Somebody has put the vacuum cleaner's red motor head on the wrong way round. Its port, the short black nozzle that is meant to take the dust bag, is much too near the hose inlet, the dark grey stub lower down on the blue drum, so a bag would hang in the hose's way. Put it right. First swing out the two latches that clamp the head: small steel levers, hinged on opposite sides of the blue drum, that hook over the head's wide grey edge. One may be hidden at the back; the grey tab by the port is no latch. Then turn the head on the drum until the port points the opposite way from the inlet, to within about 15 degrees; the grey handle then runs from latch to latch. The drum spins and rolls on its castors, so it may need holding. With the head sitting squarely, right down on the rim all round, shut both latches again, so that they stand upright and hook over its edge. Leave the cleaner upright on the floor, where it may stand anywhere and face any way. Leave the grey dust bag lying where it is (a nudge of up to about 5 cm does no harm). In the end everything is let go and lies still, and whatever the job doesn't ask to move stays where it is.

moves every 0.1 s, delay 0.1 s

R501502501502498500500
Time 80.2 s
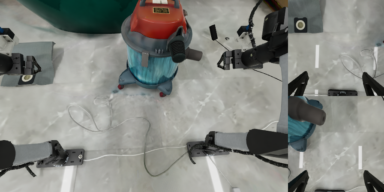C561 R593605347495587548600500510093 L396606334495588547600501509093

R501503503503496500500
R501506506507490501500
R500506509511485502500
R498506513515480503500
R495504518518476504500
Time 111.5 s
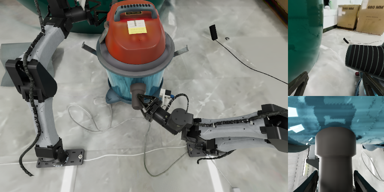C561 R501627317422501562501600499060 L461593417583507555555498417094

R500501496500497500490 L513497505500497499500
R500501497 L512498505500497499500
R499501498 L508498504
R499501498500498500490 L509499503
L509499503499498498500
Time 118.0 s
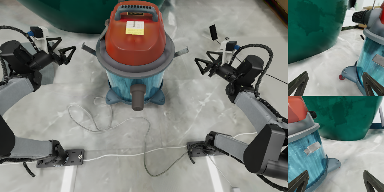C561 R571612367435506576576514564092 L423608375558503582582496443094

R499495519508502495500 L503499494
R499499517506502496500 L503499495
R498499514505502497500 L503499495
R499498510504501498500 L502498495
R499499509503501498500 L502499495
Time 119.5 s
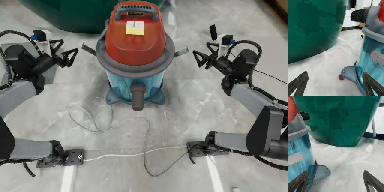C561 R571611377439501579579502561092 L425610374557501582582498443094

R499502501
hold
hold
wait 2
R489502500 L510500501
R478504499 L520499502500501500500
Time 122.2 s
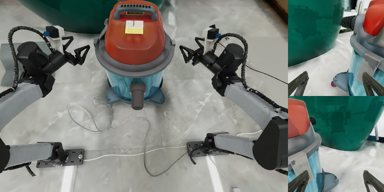C561 R556603376441500581581499559092 L437603371553500585585500447094

R513512477496496500500 L490507481497505500500
R512515478496496500500 L489510482496504500500
R512513480496497500500 L491507484497504500500
R509511482497497500500 L493506487497504500500
R504511486496497500500 L497506492497504500500
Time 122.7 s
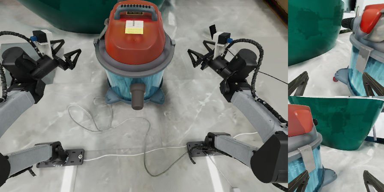C561 R562602369440499580580499560092 L431602365554499584584500446094

R503512488496497500500 L497507493497503500500
R504512489496497500500 L497507493497503500500
R506512488496498500500 L495507492497502500500
R506512487497499500500 L495506492497502500500
R505512486497498501500 L496506492497502500500
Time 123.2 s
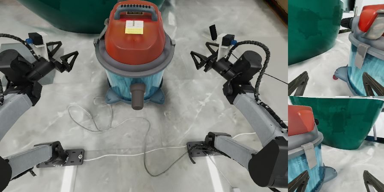C561 R565602367439500580580499561092 L429602362555499583583500445094

R504512489497498501500 L497506494497502499500
R502512492496498501500 L498507496497502499500
R500511494496498501500 L500507498497502499500
R500510494496499501500 L500506499497502500500
R501510494497499501500 L500504500497502500500
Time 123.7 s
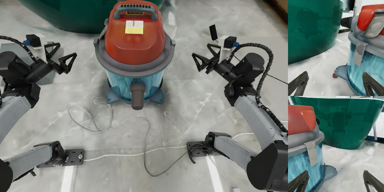C561 R566602365439499579579499561092 L428603360556499583583500444094

R501510495497499501500 L500504500497502500500
R500508496 L500503500
R500505498
R500503498
L499498501
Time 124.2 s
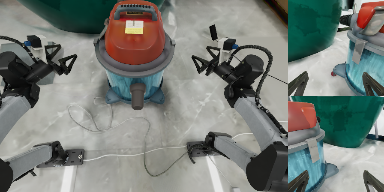C561 R566605364438501579579500562092 L429604359557502582582498443094

L499498502
L499497502
L500498502
hold
hold
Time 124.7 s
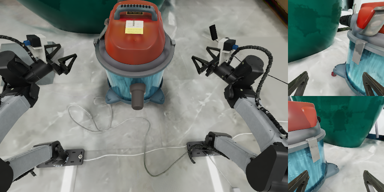C561 R566605363438501578578501562092 L428604360557502582582498443094

hold
hold
hold
hold
hold
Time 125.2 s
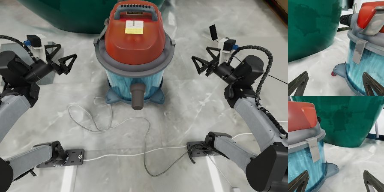C561 R566605363438501578578501562092 L428604360557502582582498443094

hold
hold
hold
hold
hold
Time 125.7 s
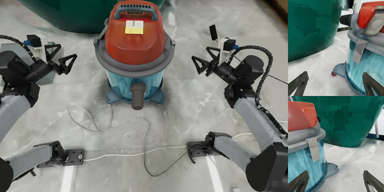C561 R566605363438501578578501562092 L428604360557502582582498443094

hold
hold
hold
hold
hold
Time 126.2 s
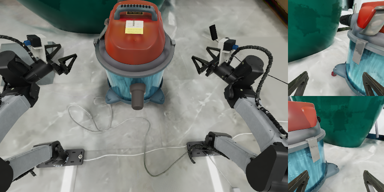C561 R566605363438501578578501562092 L428604360557502582582498443094

done
